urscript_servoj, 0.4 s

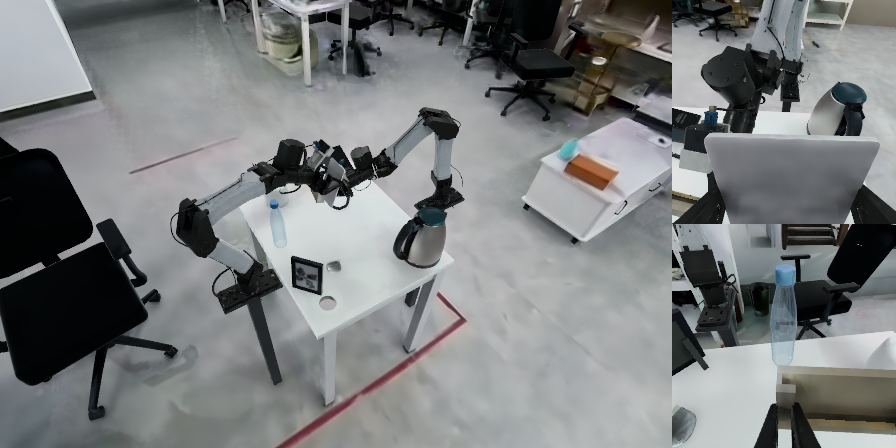R joints 69 100 51 29 -12 -5, 146 45 204, 14 93 -33, 99 -14 1, 11. L joints -75 63 63 -26 16 2, 51 71 364, -3 -91 -42, -100 -1 8, 86. Camera -739 539 1116, 59 -36 -73, -52 -86 1
servoj([1.2043, 1.7428, 0.8822, 0.5139, -0.2078, -0.0867]) # right
rq_move(226) # right
servoj([-1.3051, 1.1041, 1.1074, -0.4566, 0.2740, 0.0333]) # left
rq_move(24) # left

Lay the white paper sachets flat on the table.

servoj([1.0196, 2.0270, 1.2756, 0.2878, -0.4097, -0.2081]) # right
rq_move(255) # right
servoj([-1.2477, 1.2781, 1.0910, -0.7142, 0.1960, 0.0801]) # left
rq_move(56) # left
